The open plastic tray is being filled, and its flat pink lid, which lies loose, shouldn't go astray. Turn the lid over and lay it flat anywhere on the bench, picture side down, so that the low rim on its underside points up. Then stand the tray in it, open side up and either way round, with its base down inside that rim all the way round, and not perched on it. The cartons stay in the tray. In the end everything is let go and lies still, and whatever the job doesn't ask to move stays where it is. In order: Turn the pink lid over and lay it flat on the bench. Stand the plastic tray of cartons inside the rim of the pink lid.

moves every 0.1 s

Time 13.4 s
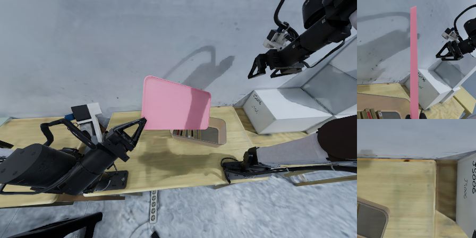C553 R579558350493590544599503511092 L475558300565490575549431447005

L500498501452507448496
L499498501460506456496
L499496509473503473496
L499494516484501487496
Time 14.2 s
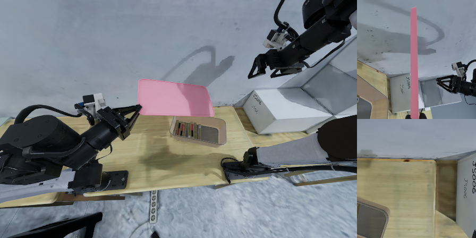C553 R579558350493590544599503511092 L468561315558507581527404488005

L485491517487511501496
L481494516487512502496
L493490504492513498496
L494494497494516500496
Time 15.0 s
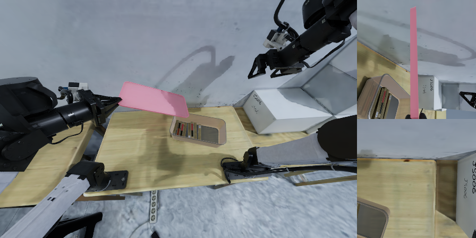C553 R579558350493590544599503511092 L448565325559531574536407510005

L484499493502514502496
L472502498502511503496
L485497497505512503496
L485494499510512502496
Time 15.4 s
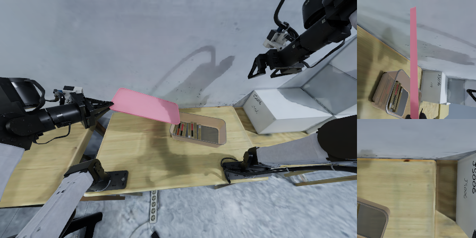C553 R579558350493590544599503511092 L439570325561538570538409516005

L480497499510508500496
L470503502510505500496
L479498503511506501496
L479500504515506504496
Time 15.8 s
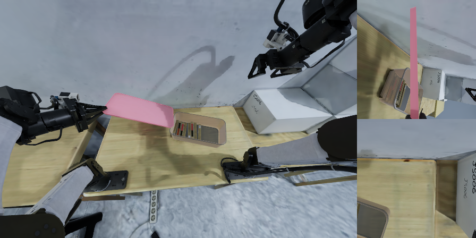C553 R579558350493590544599503511092 L430576325564537568534408519005

L477505503515504503496
L471513503514502503496
L477508504514503504496
L480512502515503506496
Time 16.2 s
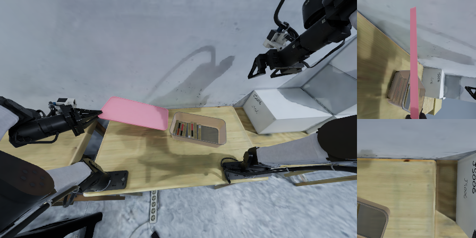C553 R579558350493590544599503511092 L423582324566534567531406516005

L481519499515503505496
L478528497512502503496
L485522497511502503496
L489524493510503504496
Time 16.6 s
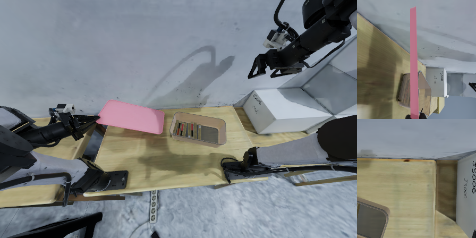C553 R579558350493590544599503511092 L417589324567528569532406508005

L492529489508503502496
L493534486505503500496
L497524488505503501496
L499519488504504502496
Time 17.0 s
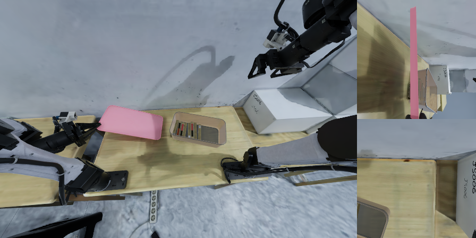C553 R579558350493590544599503511092 L414598321568525569532405502005

L501518488503504501496
L502518487501503499496
L503513489
L503511490501502498496
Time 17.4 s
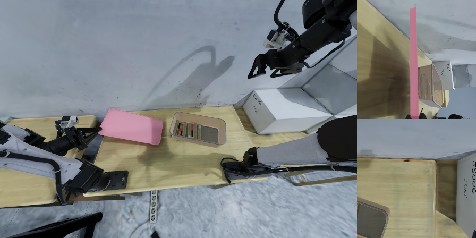C553 R579558350493590544599503511092 L414602319570524567533406499005

L504510491500502498496
L504510490500502497496
L504508490499502497496
L504508491499501497496
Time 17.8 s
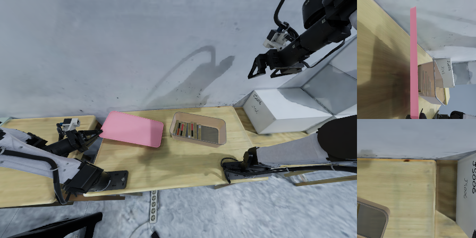C553 R579558350493590544599503511092 L414605317571523567533406497005

L505507491499501497496
L505507491499501496496
L505505493499501496496
L504503494499501496496
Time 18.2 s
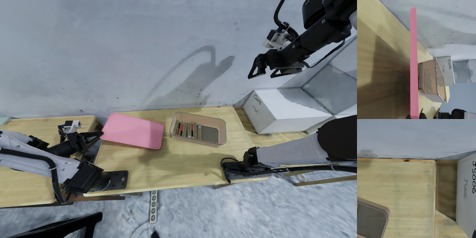C553 R579558350493590544599503511092 L414607316572522566533406496005

L504501495499501497496
L504501496498500497496
L504500496498500496496
L504500496498500496496
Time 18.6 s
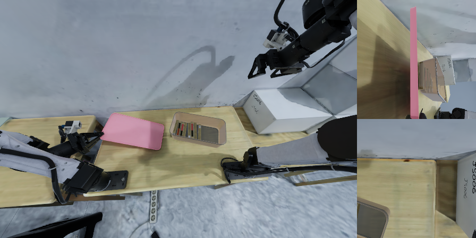C553 R579558350493590544599503511092 L415607315572522566533406496005

L503500496498500497496
L502500497
L501499499
hold
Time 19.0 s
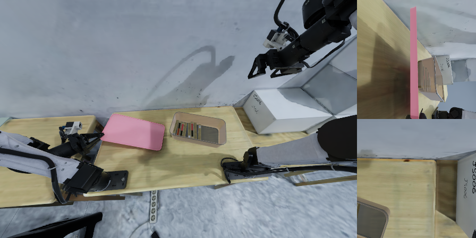C553 R579558350493590544599503511092 L415607315572521566531405497005

hold
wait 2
L500502500
L500504500
L500506500499502501514
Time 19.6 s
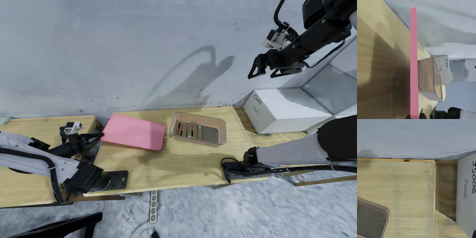C553 R579558350493590544599503511092 L415607315573521565529404498007

L500508500499504503510
L499513499497509508513
L498518499495514511506
L498522499493519514510
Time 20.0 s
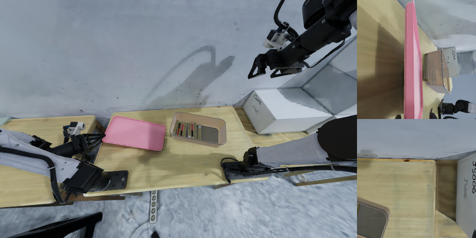C553 R579558350493590544599503511092 L415611314575526560534406497021

L498524499491520515507
L499524499489520515507
L499524498488519516500
L499524498488517516500
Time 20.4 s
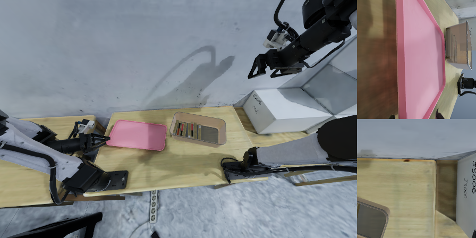C553 R579558350493590544599503511092 L417620313582544537549413495031

L499523499488516516500
L498516501490512514500
L496511502493508512500
L493505504497504509500
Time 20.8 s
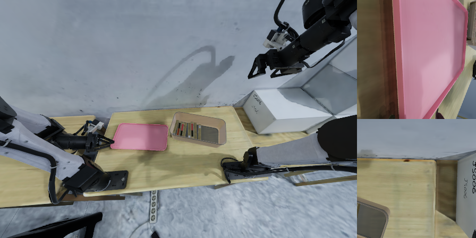C553 R579558350493590544599503511092 L418625312581554522556417497031

L492502505499502507500
L489500507501501506500
L486499509502501505500
L478498510503501505500
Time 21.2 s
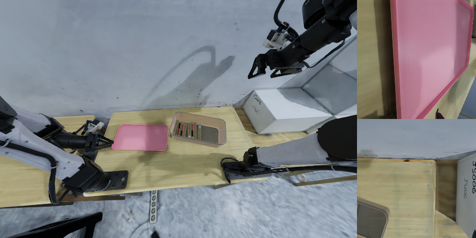C553 R579558350493590544599503511092 L417626311580557519558419498031

L473498509502501504500
L469498509503501504506
L469496509503502505506
R498503498499501500460 L485488515503504511500
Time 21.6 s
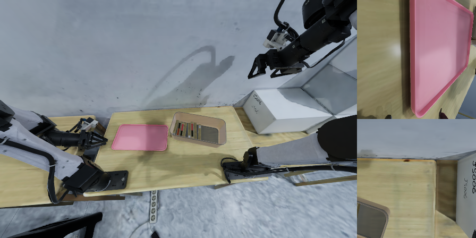C553 R579558350493590544599503511081 L409624313579558519559419499037

R497506497498501500460 L501481521502506516500
R496507496498501501466 L510476523501506517500
R494512493497503501484 L517477524500504517500
R492516489496504501493 L523481524498501516500
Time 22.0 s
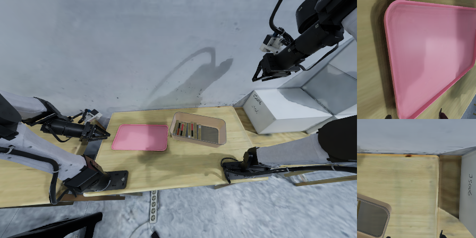C553 R578561349492591540599504511037 L413619318572568512569428492037

R490517487496505501500 L529481523498501516500
R493510490499506501500 L522485517497498512500
R492512489498507501500 L524487515497497510500
R490517486497507501500 L529489515497498511500
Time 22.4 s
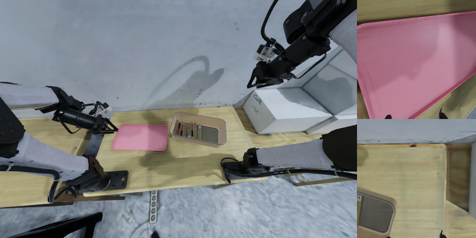C553 R574568345492593535600506507037 L424615323562578506579439489037

R488523484495508501500 L536487517499499512500
R492516488497507501500 L527488514499497510500
R492516488497508501500 L526488514499496510500
R491519487497508501500 L530487517501497511500
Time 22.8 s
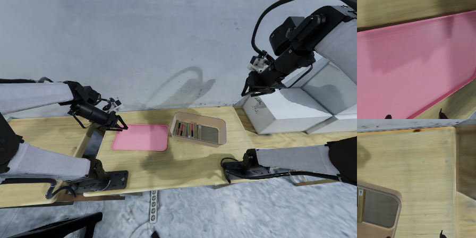C553 R570575341492595529600508503037 L435614325553585500584447487037

R489523484495508502500 L536483521503498512500
R492517488497508501500 L527483519504496509500
R492517488497508501500 L527483518504496509500
R490519487497508501500 L532483518504497511500
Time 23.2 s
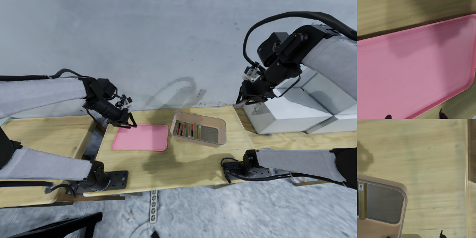C553 R567582337492597524600509498037 L444612327545589497588455486037

R489523484495508501500 L540482521506498512500
R492517488497507501500 L530486519505496509500
R493517488497508501500 L529490517504495509500
R491519487497508501500 L534489517504496510500
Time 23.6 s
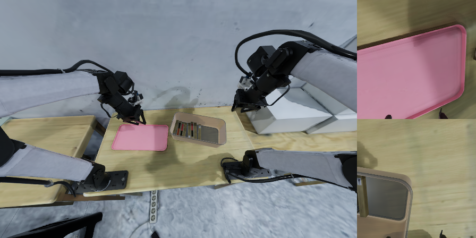C553 R563590332491598517599510492037 L456609330534594497592466481037

R489523485495508501500 L542488517505498511500
R492518488497507501500 L532489515505497508500
R493516490497507501500 L532489514505496508500
R492515490498507501500 L536488514505496509500
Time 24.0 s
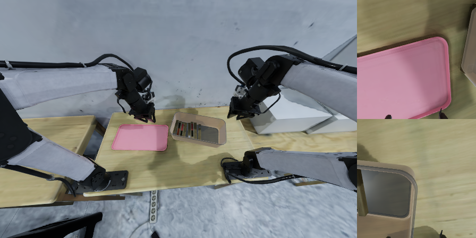C553 R560597328491599512599510487037 L467608332524597497595476479037

R490517488497507501500 L544488516506498509500
R493513490498506501500 L534489514506497507500
R495508493499506501500 L531490514507496506500
R497505496500505501500 L530489514507497506500
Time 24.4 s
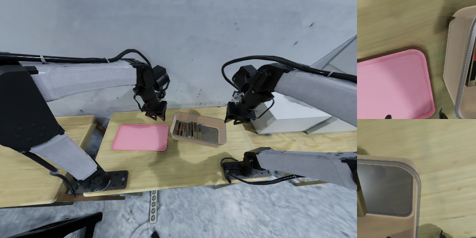C553 R558601325492599508598509483037 L477607334516599498596484478037

R497504497500504501500 L532490514507498505500
R498504497501503501500 L528491513506498504500
R498503497 L523491512506497503500
R498502497 L520491511506498502500
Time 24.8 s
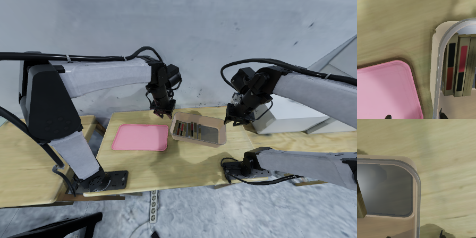C553 R558602324492599508598509480037 L485606336510600500597490477037

R498501499 L518491509505498501500
L517492508505499501500
L517492508505499501500
L517492507505499501500
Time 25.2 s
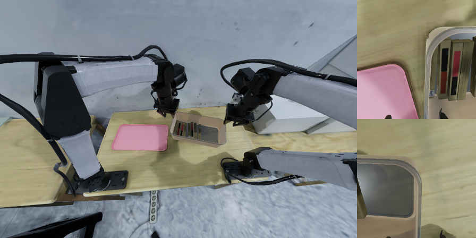C553 R557603324492599508598510480037 L488606337507600500597493477037

L517493507505499501500
L515493507505499500500
L512493506505499499500
L509493506505499499500
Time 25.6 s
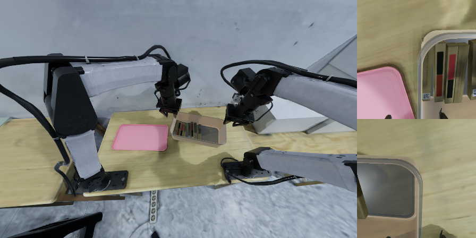C553 R557603324491599509597510479037 L490606338505600501597495477037

L508492505505499499500
L509492505505499499500
L509492505504499498500
L507494503503499499500
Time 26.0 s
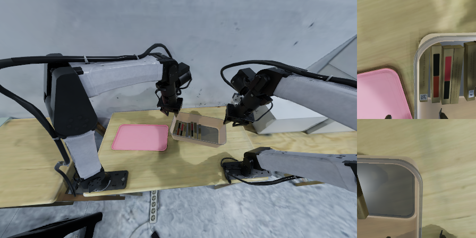C553 R557603324491599509597510479037 L491605338506600503597495477037

L503497502
L502499501
hold
hold
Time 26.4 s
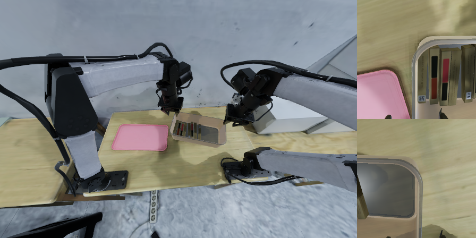C553 R557603324491599509597510479037 L492604339506600505597495478037

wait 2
R500504499499500500500 L500504499
R499508499498500500500 L501508499499500500500
R498518497496500500500 L500519497497500500500
R498524497495500500500 L500527496496500500500
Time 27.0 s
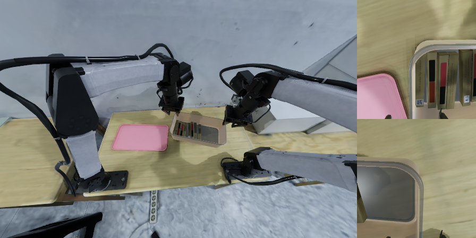C553 R557606324491599509597510480037 L493606340507600506597494478037

R499523496495500500500 L497529493494500501500
R498520496495500500500 L496527492494500501500
R498518497496500500500 L497524493494500500500
R498517497495500500500 L497521493494500500500
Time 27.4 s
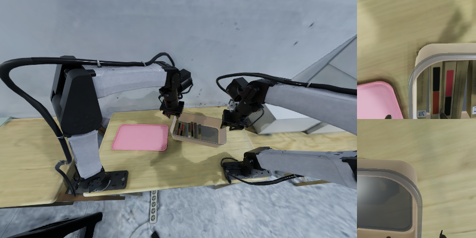C553 R557612323492599507597509480037 L493612340506600504597495478037

R499515497495500500500 L497520493494500500500
R499512497496500500500 L496518493495500500500
R499510497496500501500 L496516494495500499500
R499510498496500501500 L496516494495500500500
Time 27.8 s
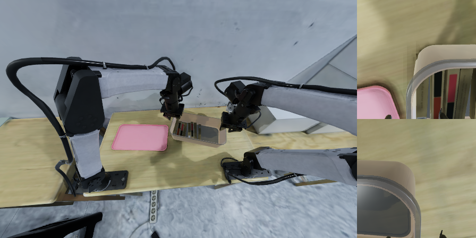C553 R557615323492600505597509480037 L493615339506600502597495478037

R499511498497500501500 L496517494495500500500
R499511498497500500500 L496517494495500500500
R500508497497500500500 L495514494495500500500
R500505498497500500500 L495510494496500499500
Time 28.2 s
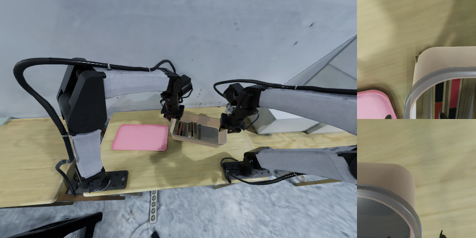C553 R557618323492600504597509479037 L494618339505600501597495478037

R500503498 L496508494496500499500
R500503499 L496508494496500499500
R500503499 L496506494496500499500
R500503499 L497505496
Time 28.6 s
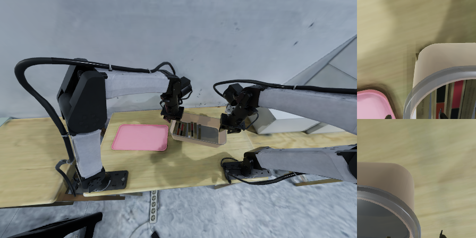C553 R557618323492600503597508479037 L493620337506600499597494478037

R499502499 L498502499
L498500501
L498500501
hold
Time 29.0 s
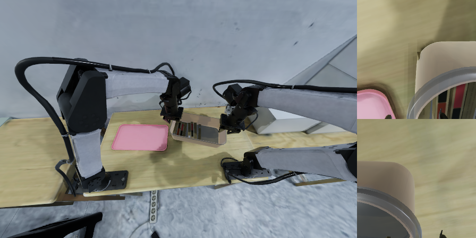C553 R556619322492600502597508479037 L493620337506600497598493479037

hold
hold
hold
hold
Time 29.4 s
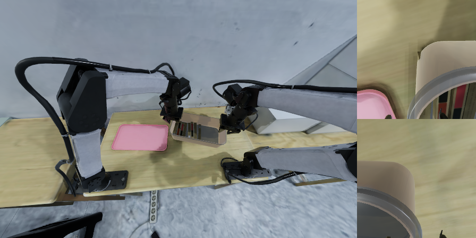C553 R556619322492600502597508479037 L493620337506600497597493478037

hold
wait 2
R500499500500500500463 L500499501501500500463
R500499500500500500463 L500499501501500500463
R500499501500500500487 L500499500501500500489
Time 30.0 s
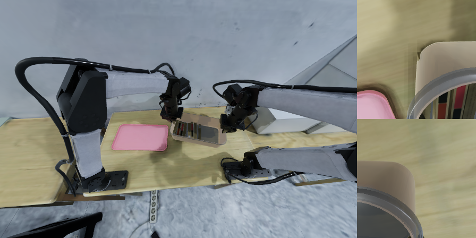C553 R556619322492600502597508479003 L493620337506600497597493478003

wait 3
R500494500 L499493500
R499488500 L499488499
R495474502 L496475500
R490462503 L492461502
